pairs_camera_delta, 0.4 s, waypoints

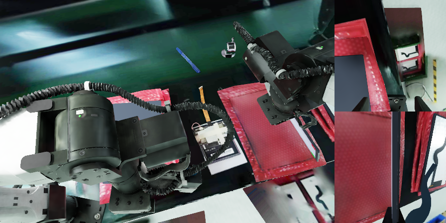R 289 -11 470, 50 13 85, 79 -46 -40, 3. L -46 162 392, 16 61 77, 1 78 -62, 52. Camera 564, -8 -47 -88

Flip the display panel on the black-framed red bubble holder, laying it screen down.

R: position x=+10 y=-7 z=+20 rotation rx=+3.4 ry=+4.1 rz=-0.8 grip=-3 | L: position x=-1 y=+0 z=+2 rotation rx=+0.1 ry=-1.0 rz=+0.2 grip=+1
